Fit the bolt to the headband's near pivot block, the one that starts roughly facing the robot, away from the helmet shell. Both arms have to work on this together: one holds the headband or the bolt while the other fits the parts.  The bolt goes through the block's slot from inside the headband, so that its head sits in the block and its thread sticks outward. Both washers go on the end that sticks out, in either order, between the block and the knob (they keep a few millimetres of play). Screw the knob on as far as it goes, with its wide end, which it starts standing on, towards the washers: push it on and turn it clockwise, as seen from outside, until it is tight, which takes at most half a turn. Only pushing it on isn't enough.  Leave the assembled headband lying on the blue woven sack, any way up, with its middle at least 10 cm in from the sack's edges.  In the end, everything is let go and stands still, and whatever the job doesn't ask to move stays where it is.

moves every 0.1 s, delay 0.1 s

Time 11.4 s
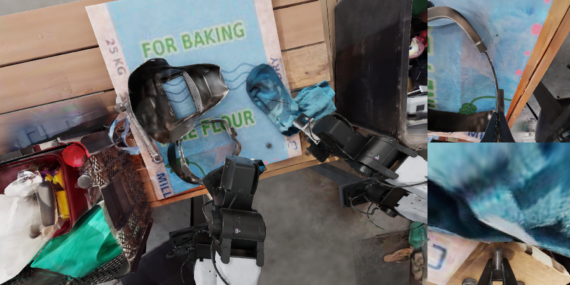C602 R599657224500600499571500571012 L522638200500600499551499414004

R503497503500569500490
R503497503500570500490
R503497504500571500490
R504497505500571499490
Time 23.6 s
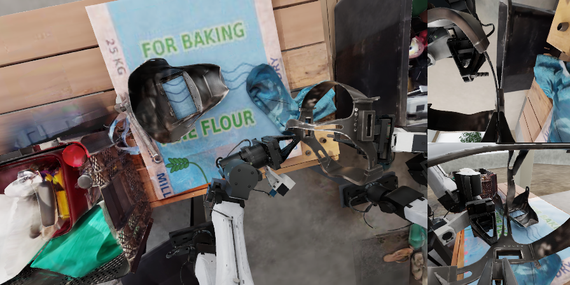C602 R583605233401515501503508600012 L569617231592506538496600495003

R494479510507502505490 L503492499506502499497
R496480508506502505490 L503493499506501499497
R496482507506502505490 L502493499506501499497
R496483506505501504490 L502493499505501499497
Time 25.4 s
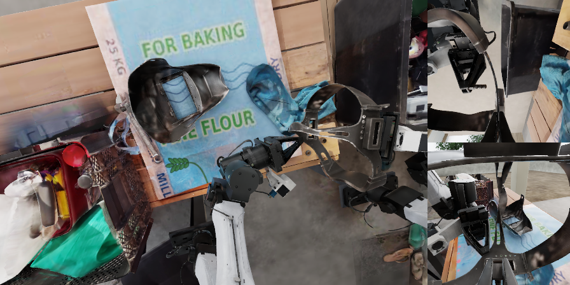C602 R581602236401511505505504600012 L569615230593503536497600501003

R499495501
R499495501
R499495501
R499495501
R499496501
R499497501
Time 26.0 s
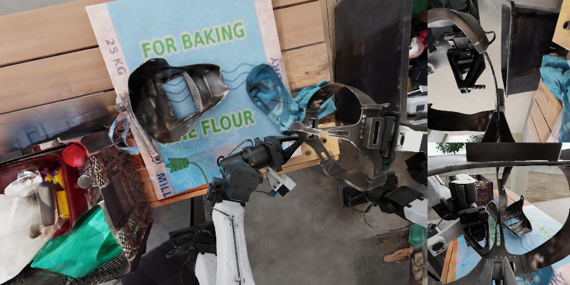C602 R581601236401510505505503600012 L569615230593503536497600501003

R499498500
R499498500
R500498500
R500498500
R499499499 L503500498
R497500498500499500490 L506500496500501500497
R496503498499499499490 L509501494500502500497
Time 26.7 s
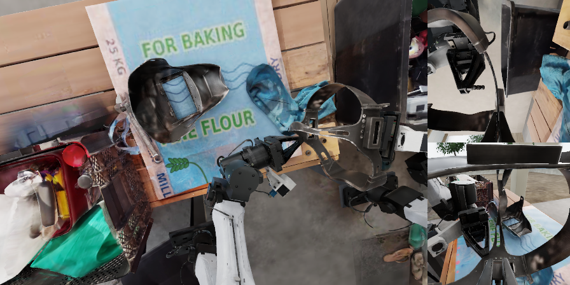C602 R581601236401510504505503600012 L570615230593503536497600501003

R495507498498498499490 L511500492500503500497
R496508499498499498490 L509501494
R496508500498499498490 L506501496
R498505500 L503501498
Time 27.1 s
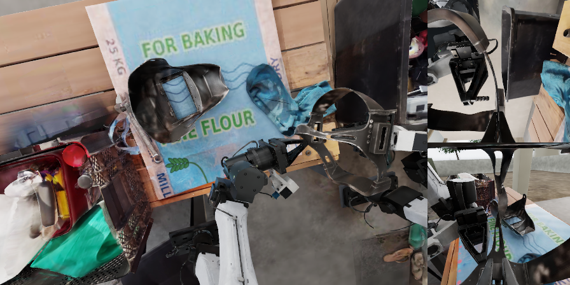C602 R579603235401511503503505600012 L573615228594503533497600501003

R498504500
R499503500
R499502500
hold
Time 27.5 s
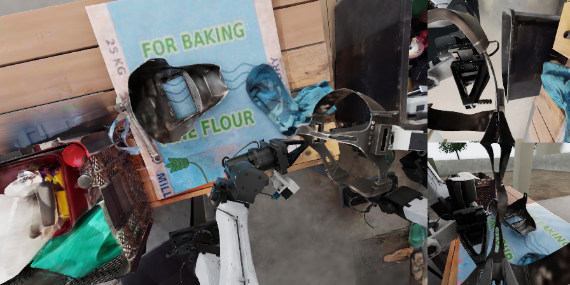C602 R579604235401512502503505600012 L573615228595503532497600501003

hold
hold
hold
hold
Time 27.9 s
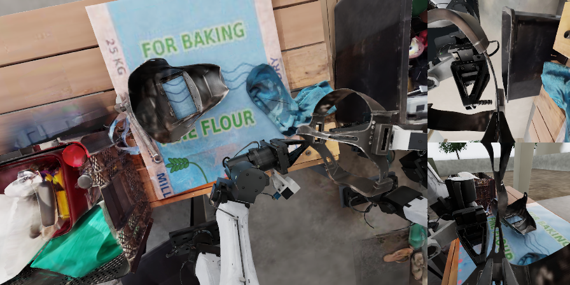C602 R579604235401512502503506600012 L573615228594503533497600501003

hold
L499501499
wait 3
R500505500498500499490
R499510501497500498490
R498512501496500498490
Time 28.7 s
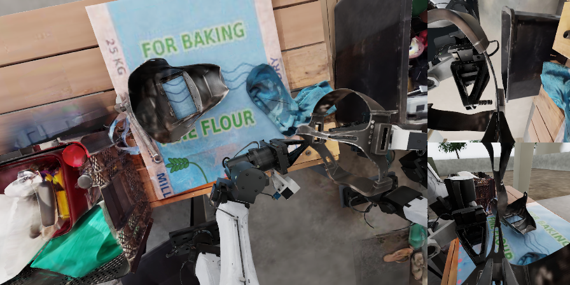C602 R579604235401512502503506600012 L573615228594503533497600501003

R498512501496499498490
R499508501497499499490
R499506500 L499500501
R499503499 L500500500
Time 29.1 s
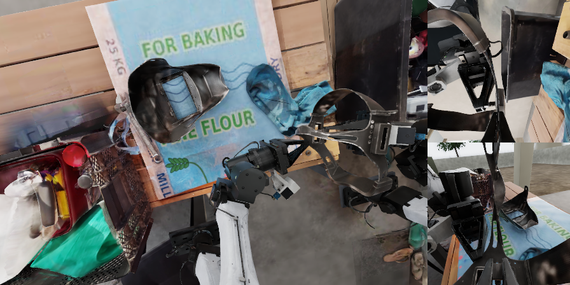C602 R578608236401515502503509600012 L573615228594503533497600501003

R499501498 L501500499
R499500497499499500490 L502500498500501500497
R499500497 L502499498
R499500498 L502499499
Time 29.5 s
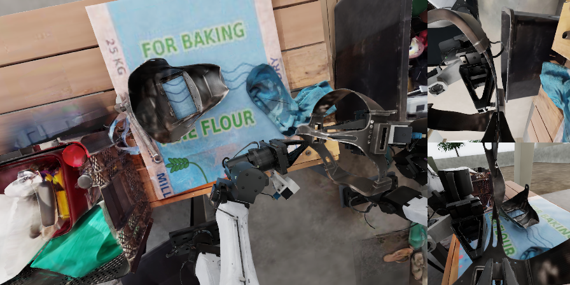C602 R578609235401515501503510599012 L573615228594503533497600501003

R500501499 L501499500
R502501502 L498499502
R503502504499501500490 L496499503500499500497
R503503504 L497499503
R502504502498501499490 L498499502
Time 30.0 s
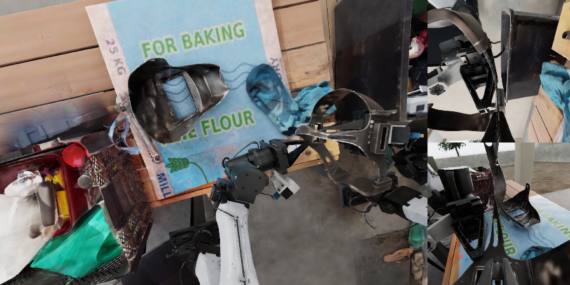C602 R577610235401516501502511599012 L573615228594503533497600501003

R500506501 L499499501
R500507500498500499490 L500499500
R500506501
R501503500 L501499500500501500497
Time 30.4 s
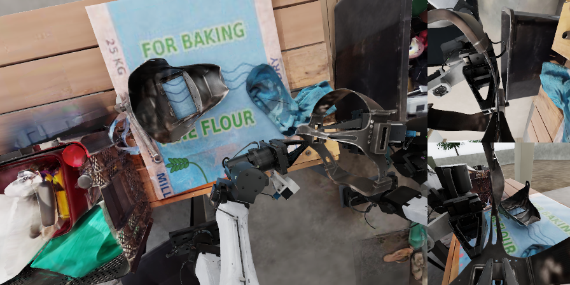C602 R577611236401517501503512599012 L573615228594503533497600501003

hold
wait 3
R501500500499500500514
R501500500499500500513
R501500500500500500511
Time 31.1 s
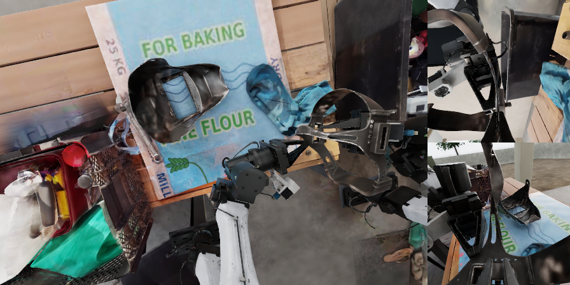C602 R577612236401517501503513599018 L573615228594503533497600501003

hold
hold
hold
R503497500
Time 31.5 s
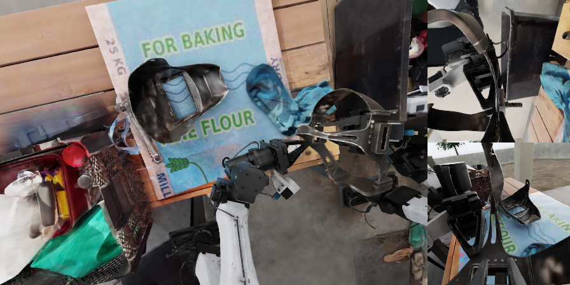C602 R577612236401517501503513599024 L573615228594503533497600501003

R504494500
R516490498500499500506
R527484497500499501506
R530484497489502499500
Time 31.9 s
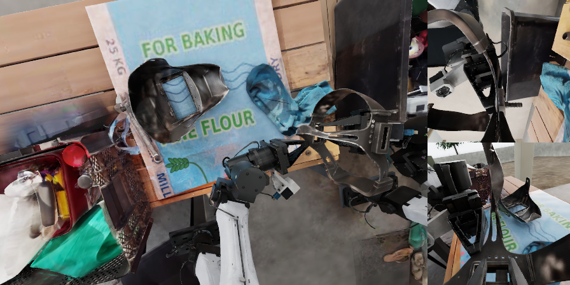C602 R579612236402518501503514599027 L573615228595503532497600501003

R526490493476504497500
R516501490462506494500
R511505492454509492500
R509504495450512492500
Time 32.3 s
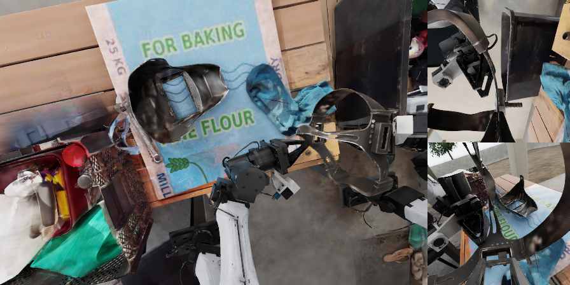C602 R586608236402521503510531594029 L573615228595503532497600501003

R509504497449515491500
R509505498448517490500
R509506498448519490500
R510506497449520489500
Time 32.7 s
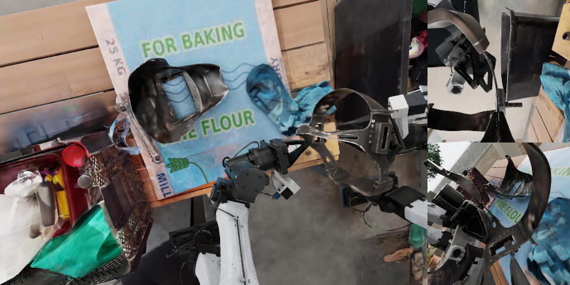C602 R588609235405532503525568569029 L573615228595503532497600501003

R510506496449521489500
R509505496452521489500
R509505496454521489500
R501511496465516491500
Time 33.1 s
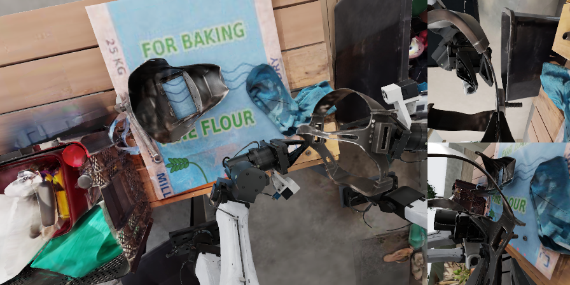C602 R590609236410544504543586526029 L573615228595503532497600501003

R492516497474512493500
R488518496484507496500
R489513499490505498500
R494506502496503500500
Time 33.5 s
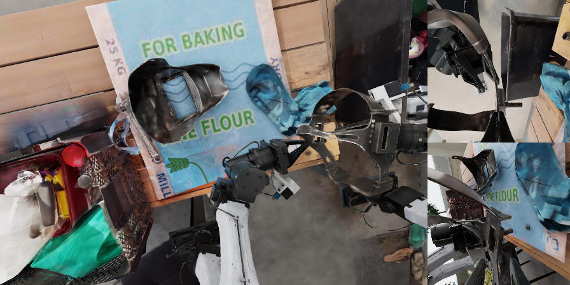C602 R588612234414551501551586500029 L573615228595503532497600501003

R496504502
R498503501
R498503500
R499504500
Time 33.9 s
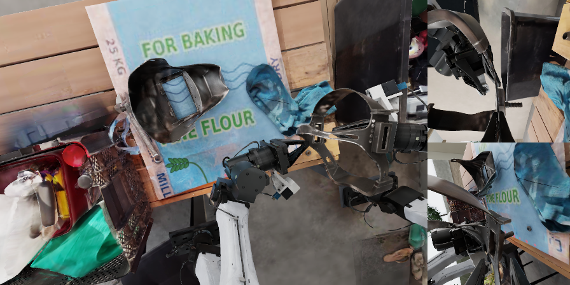C602 R587613235414551502551586497029 L573615228595503532497600501003

R498504499
R498504499
R499504499
R499504499
R499504499
R499504499
R499504499
R499504499
R499504499
R500503499
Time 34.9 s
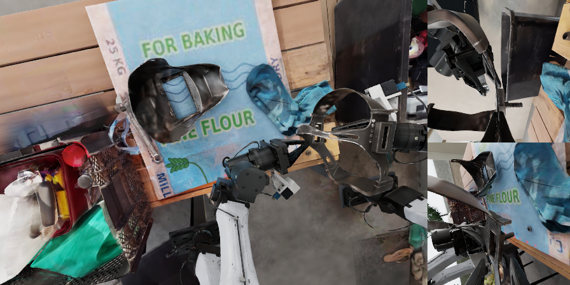C602 R587613235414551502551586497029 L573615228595503532497600501003

hold
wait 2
R498501501
R495502503500501499500
R493503504
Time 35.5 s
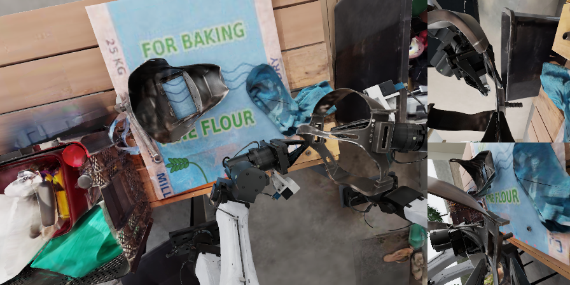C602 R587614235414551502551586496029 L573615228595503532497600501003

R491503505
R491501506
R491500505
R490499505
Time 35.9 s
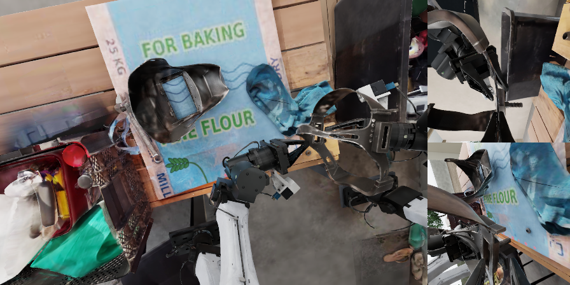C602 R584616235415553501553585495029 L573615228595503532497600501003

R490499505
R493499504
R496497504
R498496504
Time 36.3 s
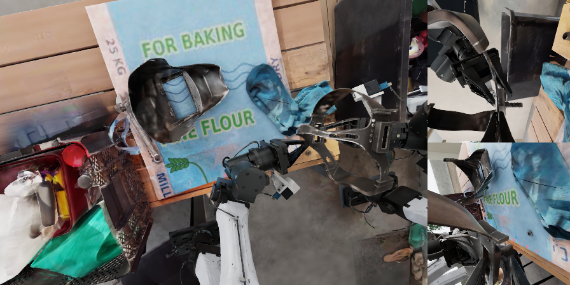C602 R582617235415553501553585495029 L573615228595503532497600501003

R499497503
R499497502
R499497502
R499497502
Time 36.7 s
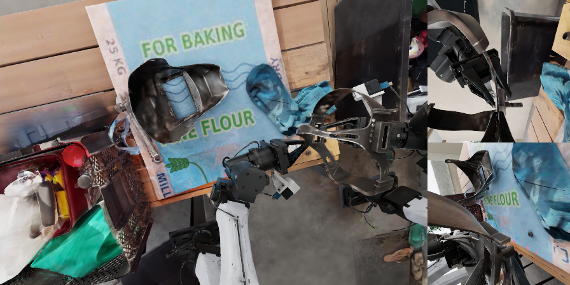C602 R582617236415553502552585496029 L573615228595503532497600501003

R499497502
R499497502
R499497502
R499497502
R499497502
R499497502
R499497502
R499497501
R499497501
R499497501
R499497501
R499497501
R499497501
R499497501
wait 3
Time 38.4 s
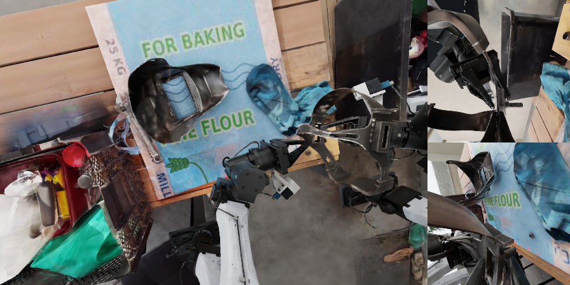C602 R581617236415552503552585496029 L573615228595503532497600501003

hold
R500501499
R500503498
R499503498500500500494
R498504498500500500494
R499505498499500500490
R501505499499500500494
R501505498
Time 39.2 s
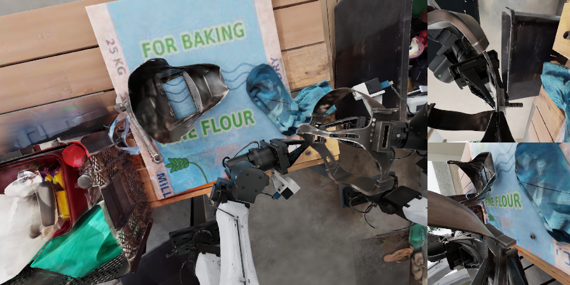C602 R581616236415552503552585496020 L573615228594503533497600501003

R501504498
R501504497
R501504497
R501504497499500500495
R501504497499500500495
R501504497
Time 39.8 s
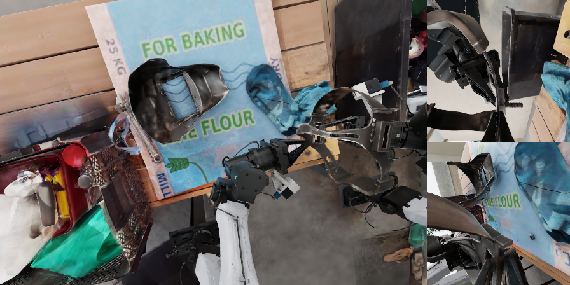C602 R581617237415552504552585496015 L573615228594502533497600502003

R500503497 L500502499
R500503497 L500502499
R500503497 L500502499
R500504497 L500502499
R499504497 L500502499
R498504497 L500502499
R498504497 L499502499
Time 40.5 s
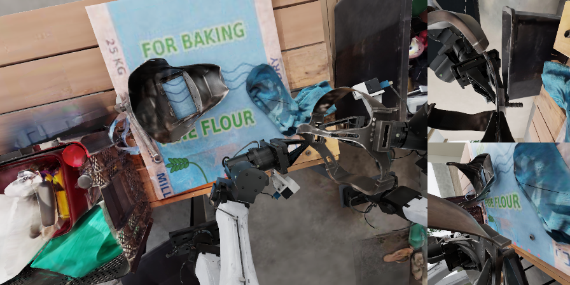C602 R581617237415552504552585496014 L573615228594503533497600501003

R498504497
R497504497
R498504497500499501486
R498504497500499501486 L500501499
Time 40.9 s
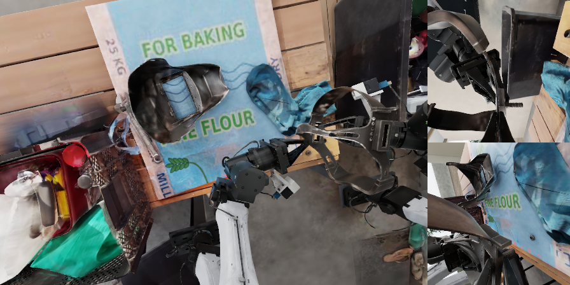C602 R580617237415553504552585495012 L573615228594503533497600501003

R498503497500498501490
R499502497501497501490
R499502497502497501490
R499502497502497501490
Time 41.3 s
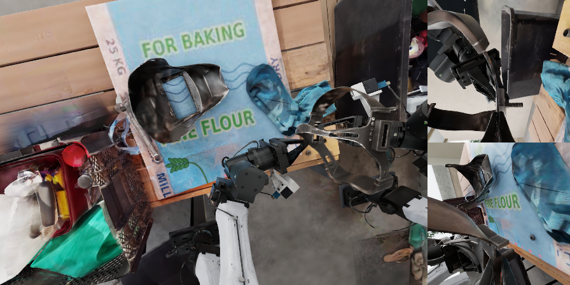C602 R580618237415552504552585493010 L573615228594503533496600502003

R499502497502497501490
R499502497502497501490
R499502497502497501490
R498502496502497500490
R499502497502497500490
R499502497502497500490
R499502497502497500490
R499502497502497500490
R499502497502497500490
R499502497502497500490
R499502497502497500490
R499501497502497500490
